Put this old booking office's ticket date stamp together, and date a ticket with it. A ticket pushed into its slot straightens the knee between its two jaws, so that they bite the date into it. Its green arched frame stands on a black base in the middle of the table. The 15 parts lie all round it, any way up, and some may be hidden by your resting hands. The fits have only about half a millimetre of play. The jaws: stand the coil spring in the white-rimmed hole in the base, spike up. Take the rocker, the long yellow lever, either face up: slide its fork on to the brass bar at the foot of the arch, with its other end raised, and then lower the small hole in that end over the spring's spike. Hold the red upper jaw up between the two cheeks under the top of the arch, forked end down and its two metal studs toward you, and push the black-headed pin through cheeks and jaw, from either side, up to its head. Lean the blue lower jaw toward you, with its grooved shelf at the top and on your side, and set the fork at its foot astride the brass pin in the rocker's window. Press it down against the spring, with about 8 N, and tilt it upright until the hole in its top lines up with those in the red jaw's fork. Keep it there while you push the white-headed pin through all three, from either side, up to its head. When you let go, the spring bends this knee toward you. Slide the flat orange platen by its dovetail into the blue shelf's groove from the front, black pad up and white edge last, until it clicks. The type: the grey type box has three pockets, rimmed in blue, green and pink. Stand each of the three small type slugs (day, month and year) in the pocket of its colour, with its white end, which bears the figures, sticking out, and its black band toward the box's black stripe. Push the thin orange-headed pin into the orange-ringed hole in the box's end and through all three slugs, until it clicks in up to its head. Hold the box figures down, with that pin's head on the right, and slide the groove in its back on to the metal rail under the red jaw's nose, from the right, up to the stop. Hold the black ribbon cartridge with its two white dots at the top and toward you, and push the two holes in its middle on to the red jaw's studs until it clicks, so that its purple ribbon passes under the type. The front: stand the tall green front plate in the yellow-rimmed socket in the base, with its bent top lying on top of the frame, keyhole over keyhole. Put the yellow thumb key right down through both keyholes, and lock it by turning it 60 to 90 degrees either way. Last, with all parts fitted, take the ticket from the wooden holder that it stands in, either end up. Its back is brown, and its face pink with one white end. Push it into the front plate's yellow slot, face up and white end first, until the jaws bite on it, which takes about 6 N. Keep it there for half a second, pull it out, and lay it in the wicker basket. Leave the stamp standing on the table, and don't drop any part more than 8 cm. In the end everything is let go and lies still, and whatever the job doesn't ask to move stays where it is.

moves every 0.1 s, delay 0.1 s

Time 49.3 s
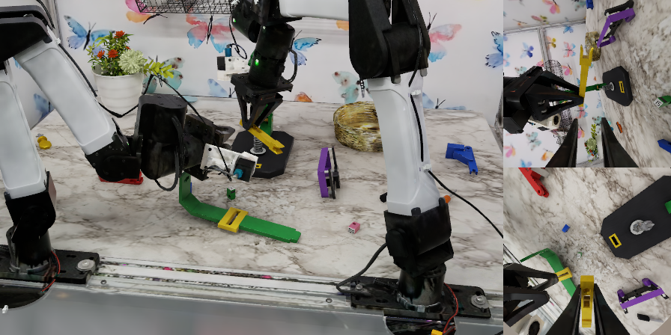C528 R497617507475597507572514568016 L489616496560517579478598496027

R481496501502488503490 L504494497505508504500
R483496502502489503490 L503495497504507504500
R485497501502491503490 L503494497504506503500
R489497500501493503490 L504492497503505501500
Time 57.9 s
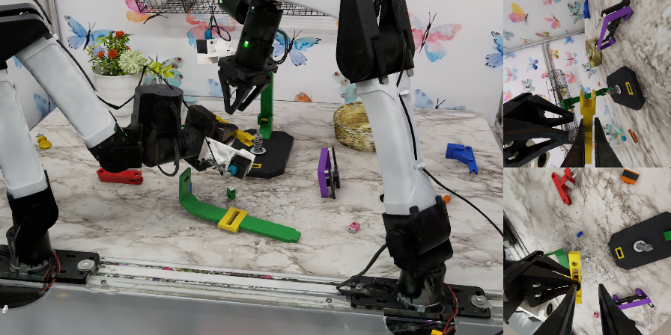C528 R490608507471596504559514580030 L490614501567516573475597502010

L480502495480504485491
L483503494478505485491
L484504494478506484491
L485503495477506484491
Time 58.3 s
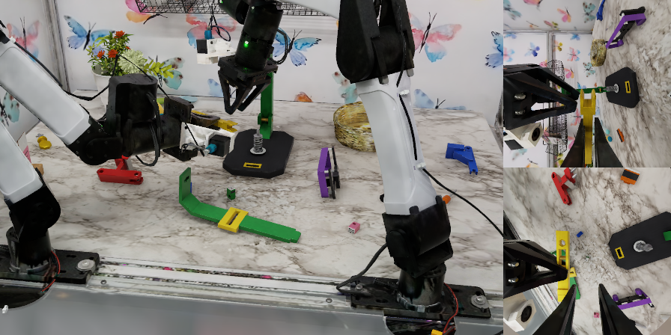C528 R490608507471596504559514580030 L482610502570516570492599486010

L487505495477506484491
L489505495476506485491
L490505495476506485491
L492505496476507485491
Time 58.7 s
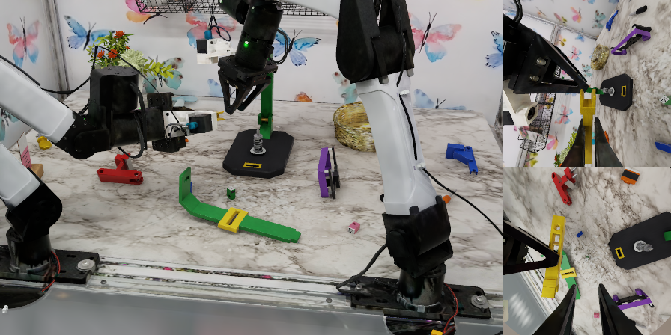C528 R490608507471595504559514580030 L477609504574516565509594467010

L493504496476507485491
L495504497475507485491
L496502497475507484491
L498499499476507484491
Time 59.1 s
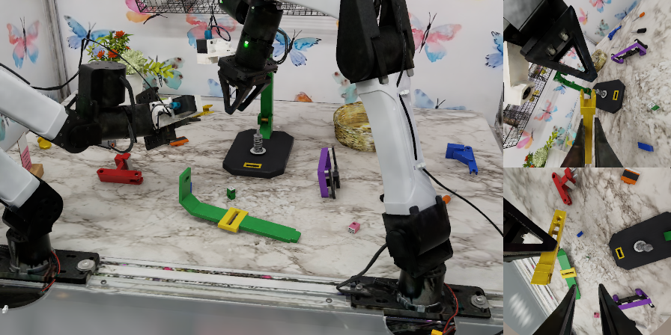C528 R490608507471595504559515580030 L473609505578518560522581446010

L500496500477507484491
L502494502477507484491
L503492504477506484491
L504491505477506484491
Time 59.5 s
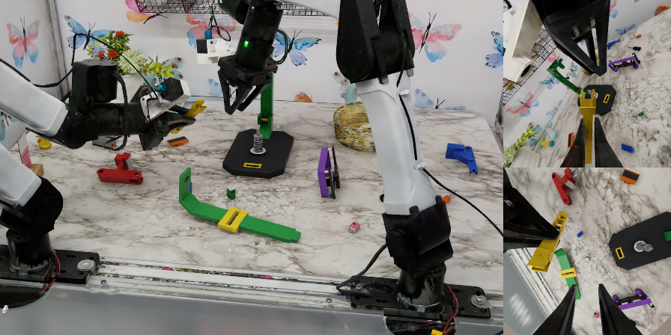C528 R490608507471595504559515580030 L471610507582520554532562428010

L505491505477506484491
L506491506478506484491
L506489507479506484491
L507488508480505485491
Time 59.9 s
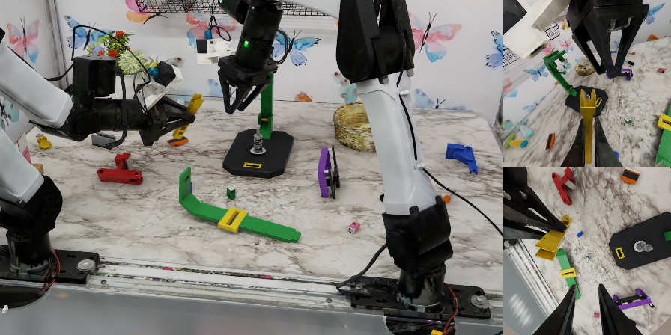C528 R490608507471595504559515580030 L470611510586521547538536415010

L507487507483505486491
L507487506486504488491
L506490506487504489491
L506490506488504490491
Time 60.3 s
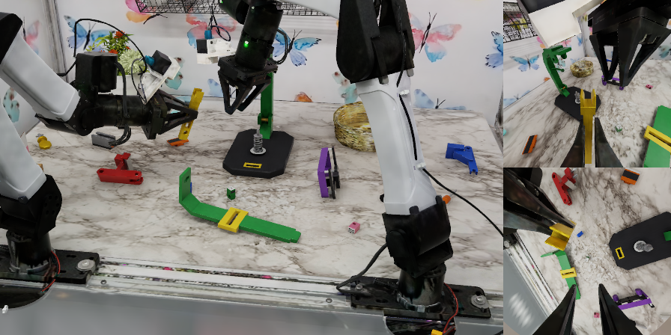C528 R490608507471595504559515580030 L472611513589520541539514409010

L506491508488504491491
L505490505492503493491
L504490503496503495491
L503491501500502497491
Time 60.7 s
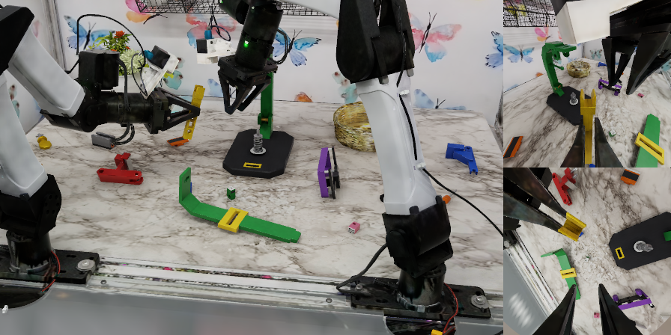C528 R490608507470595504559514580030 L473610515591519538539498408010

L502493501502502498491
L502493502503501498491
L502493502503501499491
L501494502
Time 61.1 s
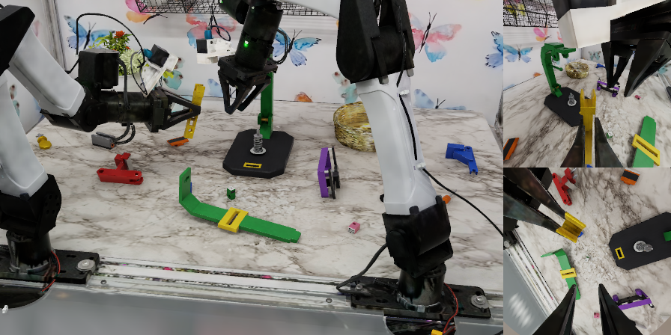C528 R490608507470595504559514580030 L473610514591517537538496407010

L501495501
hold
hold
L502501504493501497491
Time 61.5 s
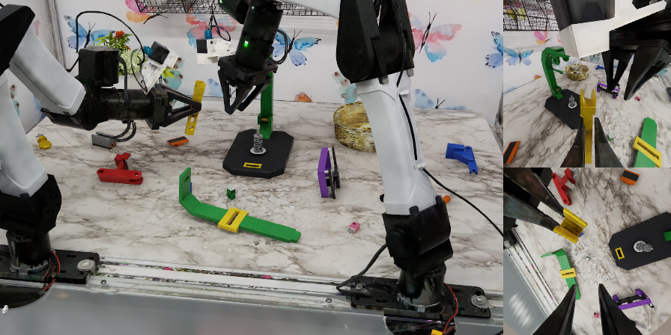C528 R490608507470595504559514580030 L473608515592516536537497407010

L504502509486502494491
L506503513479502491491
L507503513476503490491
L508502512475503490491
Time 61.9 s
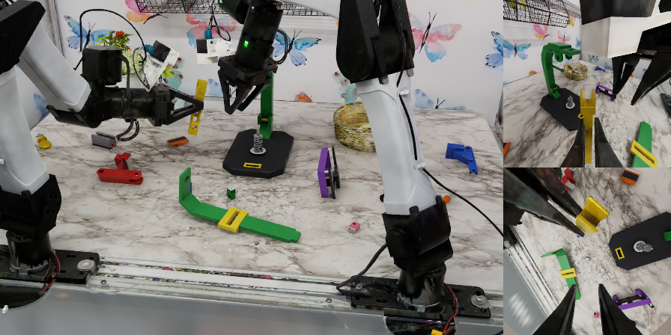C528 R490608507470595504559514580030 L474609518593516533536484408010

L509502512474503490491
L510503512473503490491
L511505511472504490491
L511506511472504491491
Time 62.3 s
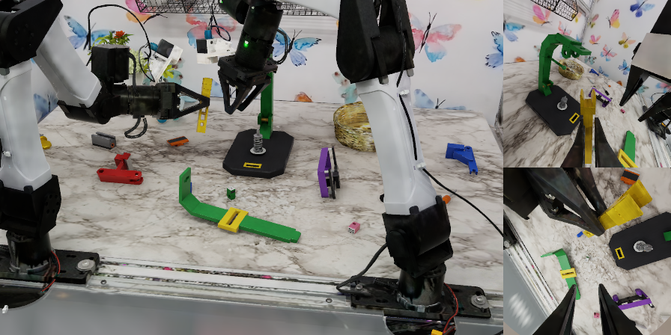C528 R490608507470595504559514580030 L477610523595514527531459414010

L512506512472504492491
L513507511472504492491
L514508511472504493491
L514510510471504493491
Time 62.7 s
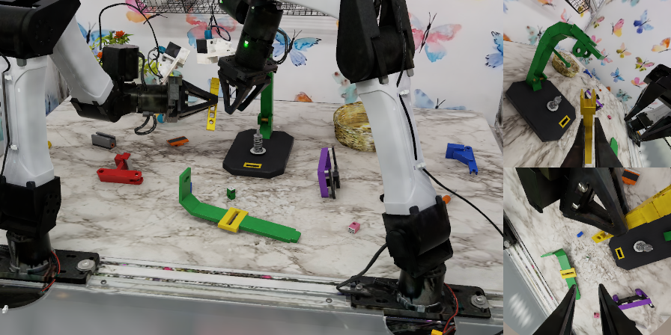C528 R490608507470595504559514580030 L481612528597512520524436427010

L515510510471504494491
L516510510471504494491
L516511510470504495491
L517513509470505495491
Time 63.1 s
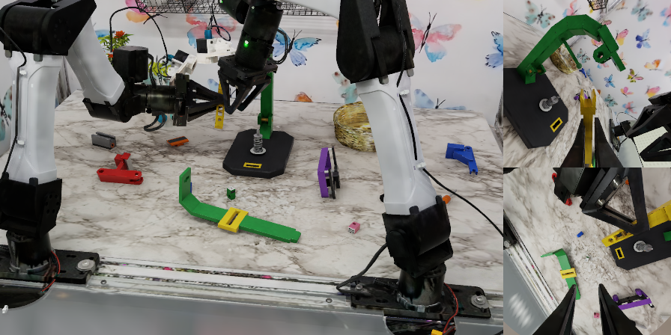C528 R490608507470595505559514580030 L485614533598511515517417446010

L519514508470505496491
L521516507470506496491
L521516506470506497491
L521517506470506497491
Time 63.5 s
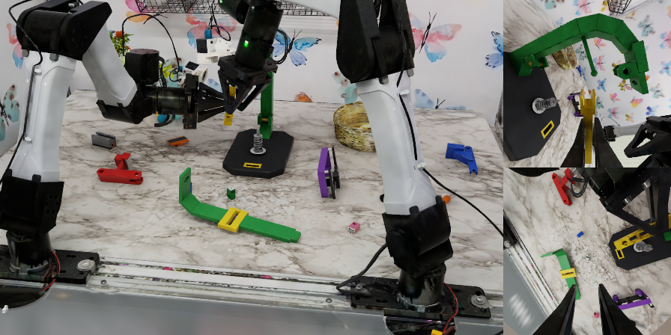C528 R490608507470595505559514580030 L490618538599509509511405470010

L521517505469506498491
L521518505469506498491
L522520504469506499491
L521520503470506499491
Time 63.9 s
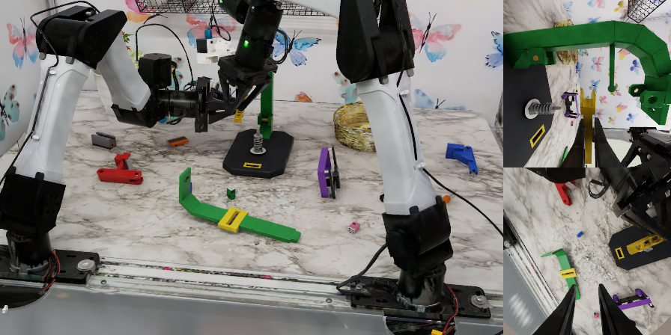C528 R490608507470595505559514580030 L495622543600507502507400495010

L519519501473505500491
L516517500477505501491
L511513498483504501491
L510512497486503501491
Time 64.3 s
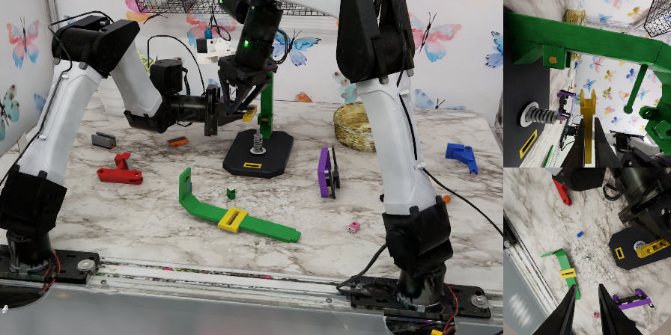C528 R490608507470595505559514580030 L500625545600505496506402517010

L510514497487503501491
L511515497487503501491
L511515497488503501491
L511515497489503502491
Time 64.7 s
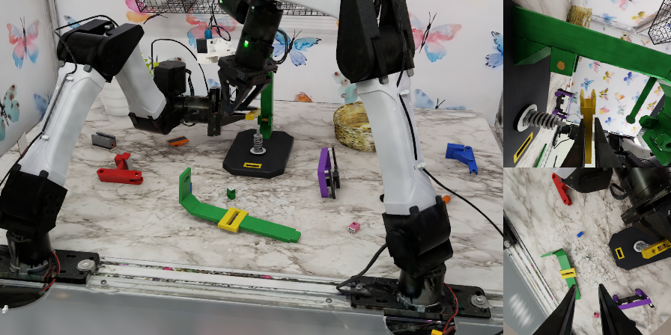C528 R490608507470595505559514580030 L501627546600505494506404527010

L511514497489502502491
L509513496491502502491
L507513495492501502491
L505513495494501502491
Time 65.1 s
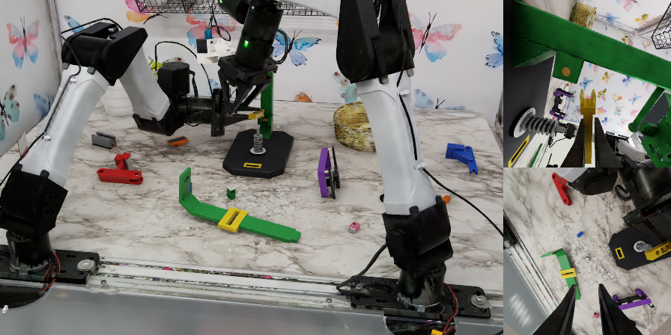C528 R490608507470595505559514580030 L503627547600504492506405532010

L505512495495501502491
L505512495495501502491
L505512495496501502491
L505511495496501501491
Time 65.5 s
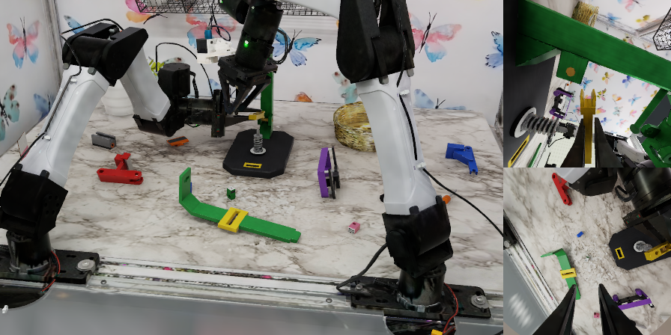C528 R490608507470595505559514580030 L503628546600504492507406533010

L503507497497500501491
L501504499
hold
hold
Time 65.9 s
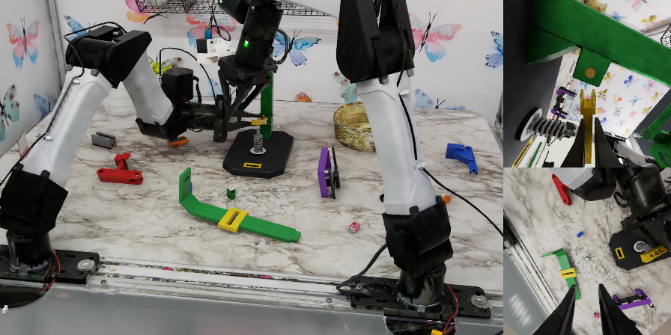C528 R490608507470595505559514580030 L504631545599505491508407536010

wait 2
L498501503501499500491
L498502504503499500491
L498503505504499500491
L498504506505499499491
L498504506505499499491
L499503507504500499491
L499499507504500499491
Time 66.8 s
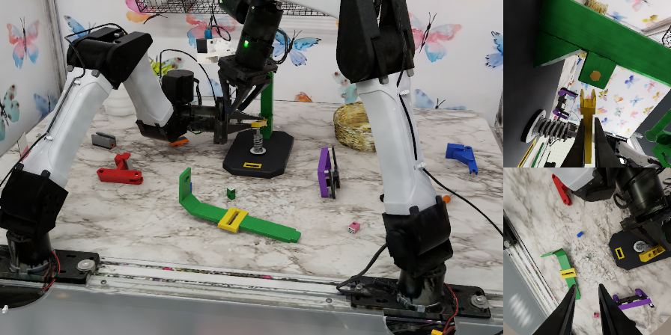C528 R490608507470595505559514580030 L504632545599505491508407535010

L499497507504500499491
L499498506504499499491
L499500506503499500491
L499500506
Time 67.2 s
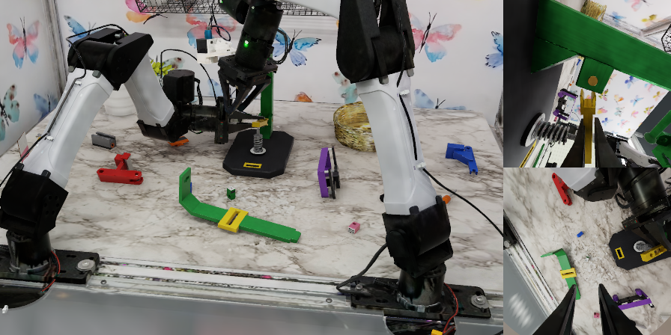C528 R490608507470595505559514580030 L505632546599505491508406534010

L498500506
L498500505
L498501505
L499501505
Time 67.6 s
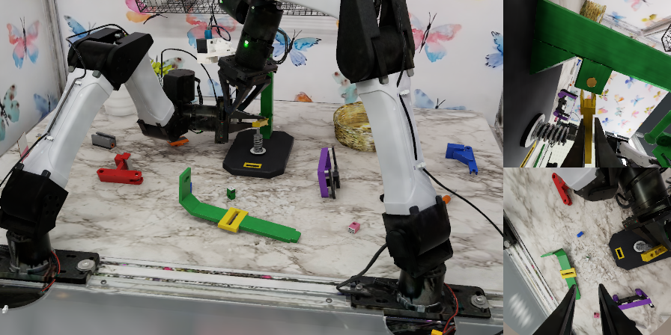C528 R490608507470595505559514580030 L505632546599505491508406533010

L499501505
L499501504
L498501503
L498501503
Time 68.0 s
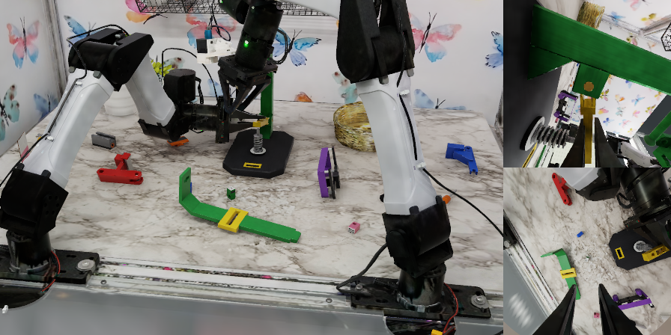C528 R490608507470595505559514580030 L505632547599505491508406532010

L498501503
L498501503
L499501502
L500500502
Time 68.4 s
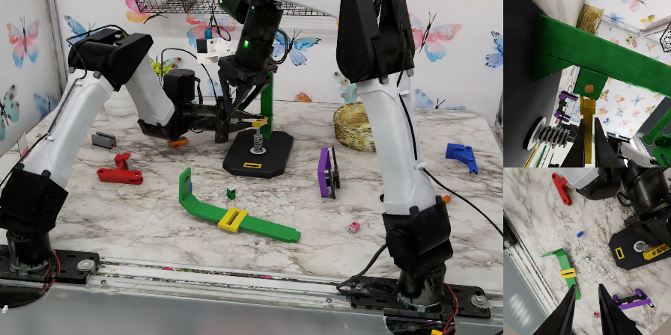C528 R490608507470595505559514580030 L505632548599505491508405532010

hold
hold
L501500501
L501501502
L501501503
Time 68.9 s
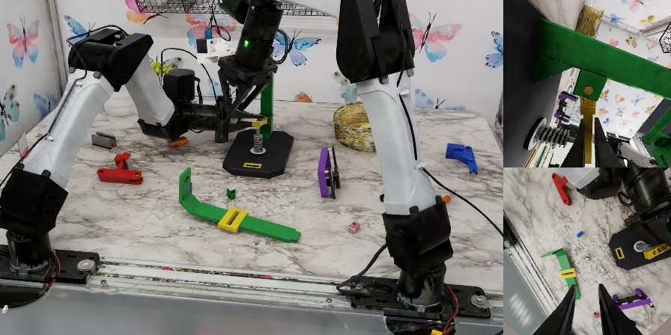C528 R490608507470595505559514580030 L505632548599505491508405532010

L501501504
L502502505
L502502506
L503502507
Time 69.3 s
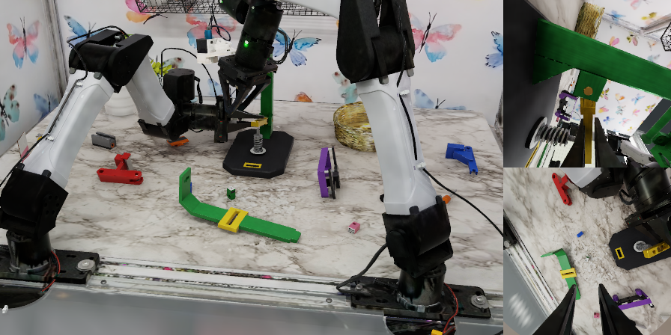C528 R490608507470595505559514580030 L504632548599505489508405531010

L503503509
L504503510499497500491
L504503510499496500491
L504503510499495501491
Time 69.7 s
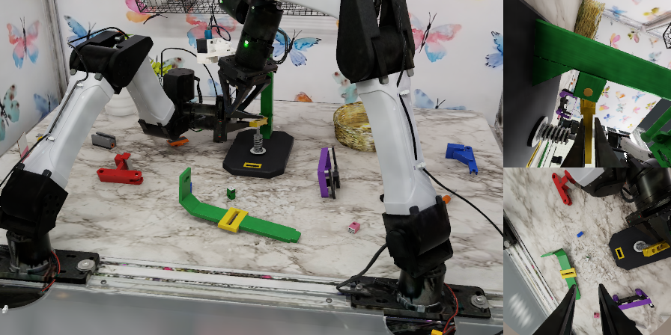C528 R490608507470595505559514580030 L504632548599504486508405530010

L504503511499493501491
L503501507499495501491
L502501503499497500491
L501501502
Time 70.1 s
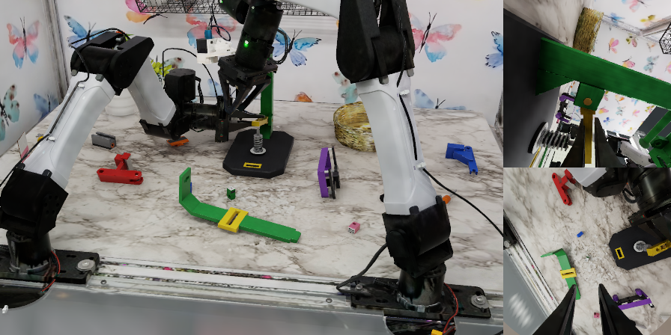C528 R490608507470595505559514580030 L505633551599505490508405531010

hold
hold
hold
hold
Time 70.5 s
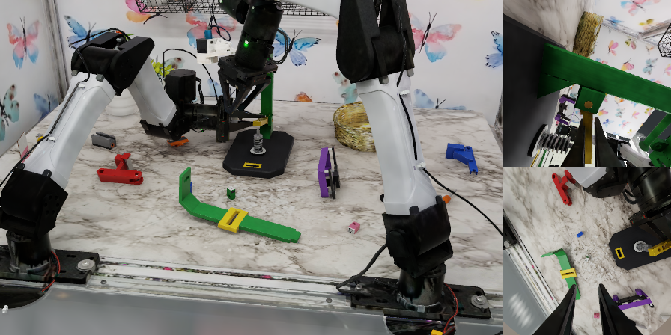C528 R490608507470595505559514580030 L505633551600505491507405532010

hold
hold
hold
hold
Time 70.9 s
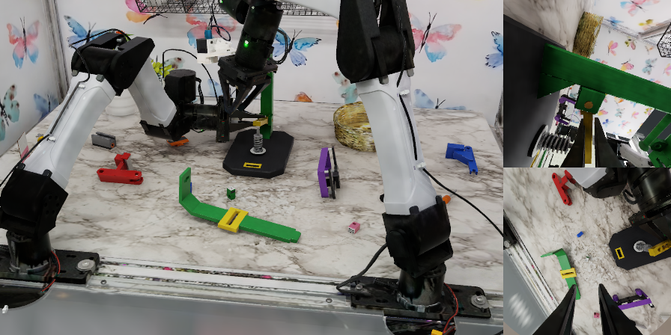C528 R490608507470595505559514580030 L505633551600505492507405532010

hold
L500500500
L500501501
L501501503
L502501504
L501502503502500500491
L501502501503500500491
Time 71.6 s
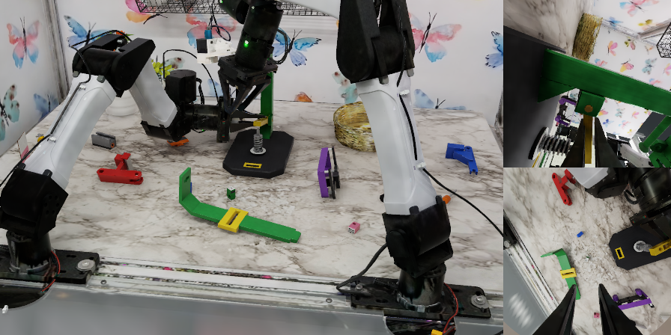C528 R490608507470595505559514580030 L506634552600504492507405531010

L500502500505500500491
L500502499507500499491
L500503499508500499491
L500503499508500499491
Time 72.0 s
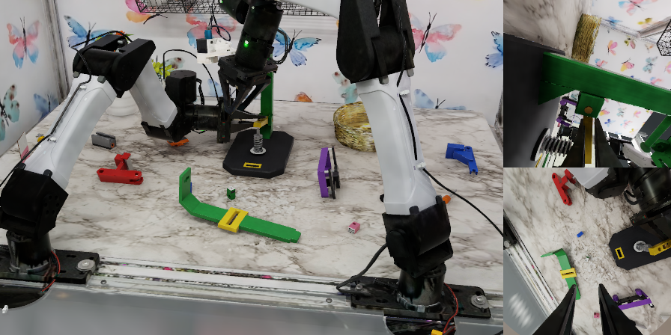C528 R490608507470595505559514580030 L506634552600504492506404528010

L500503499508500499491
L500503499509500499491
L500503499509500498491
L500503499508500498491
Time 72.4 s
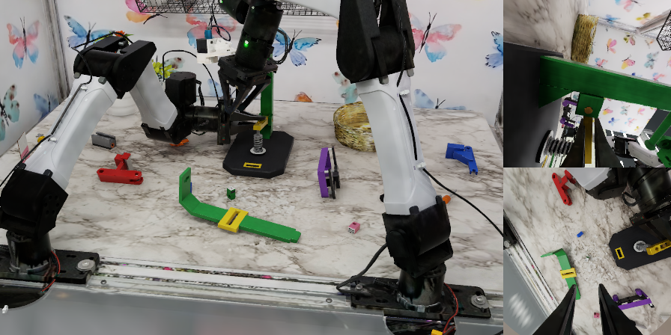C528 R490608507470595505559514580030 L506635552600503492505403522010

L499502499508500499491
L499502499507500499491
L499503499507500499491
L500503499507500499491
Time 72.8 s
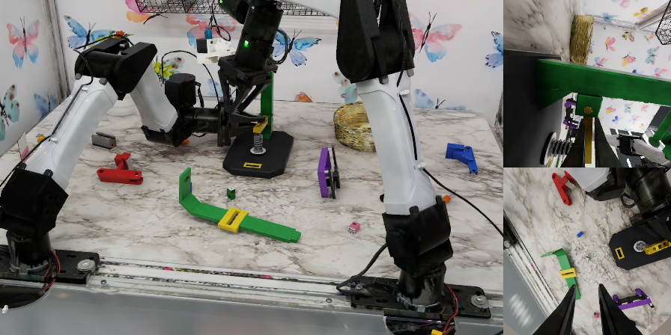C528 R490608507470595505559514580030 L505635552600502492504401516010

L500502499506500499491
L500501499504500500491
L500501499503500500491
hold
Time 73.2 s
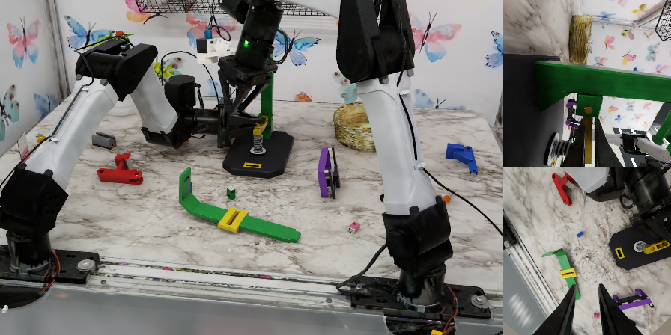C528 R490608507470595505559514580030 L505636552600502492503401512010

hold
L499501500501500500525
L499501499501500500525
L499501499500500500519
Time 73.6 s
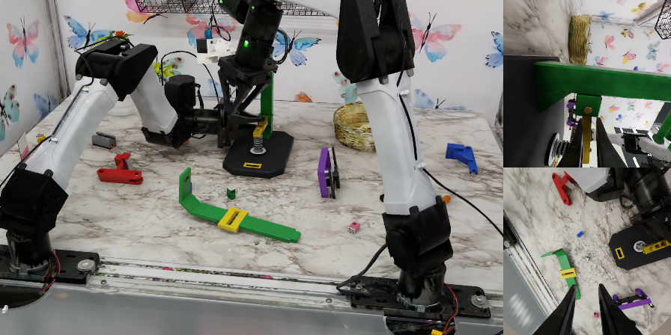C528 R490608507470595505559514580030 L505636552600502492503401510023

hold
L495501500
L491501501
L483501500
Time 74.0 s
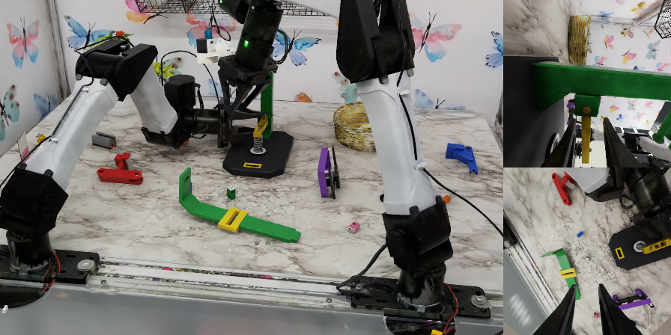C528 R490608507470595505559514580030 L505636552600502492503400510033

L476501501
R504497499501504500500 L474495499497498503500
R509495499502509499500 L477486497496497504500
R518493498503516499500 L475473491493495508500
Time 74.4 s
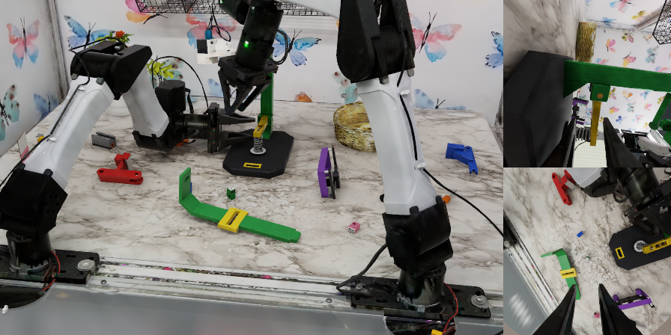C528 R491608506471595505560515579030 L499639552600504495504401513033

R524490499505522498500 L471466489491493511500
R529493501505526498500 L464464488490491513500
R530495503506528498500 L460469489489489514500
R522499505505522498500 L470484490489492511500
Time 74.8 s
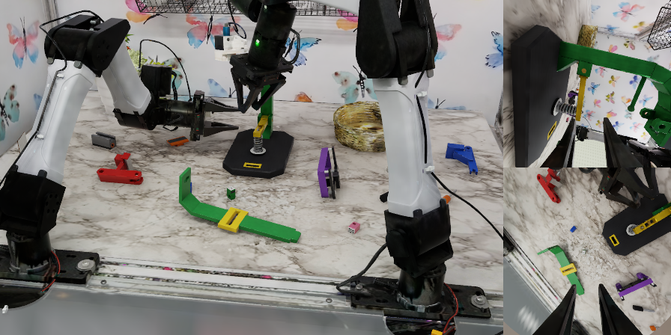C528 R498606503474596512573512567030 L490630549599513501513403521033

R522502505505521498500 L470495486486492512505
R524504506505522498500 L467498482485491513505
R522505504504519498500 L470497482486492511500
R524504505505521498505 L465489483488491511500
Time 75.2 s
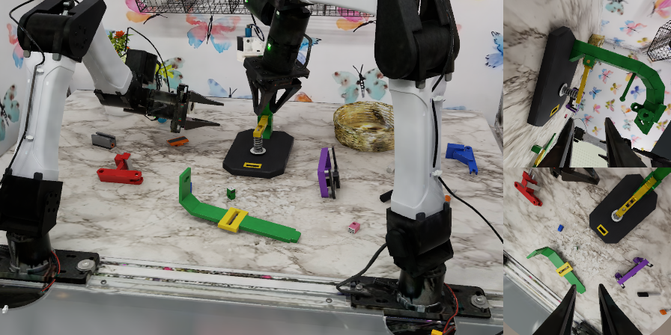C528 R506607502479596519585509551030 L480627545596525508521408533037

R525504505506521498505 L463489482488491512500
R524506504505520498500 L466494479487492512500
R527506504506521498500 L463495477486492512500
R528508505506522498500 L462498474485491513500
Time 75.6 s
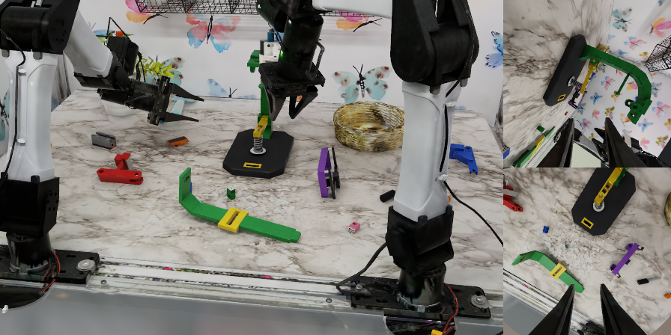C528 R513609501485596525593506535035 L470623543592536515527414542037

R526508504506520498500 L464500474485492512500
R528509504506521497500 L462501472484491512506
R529511504507522497500 L461502471483491513506
R526510504506519497500 L466503473485492511500
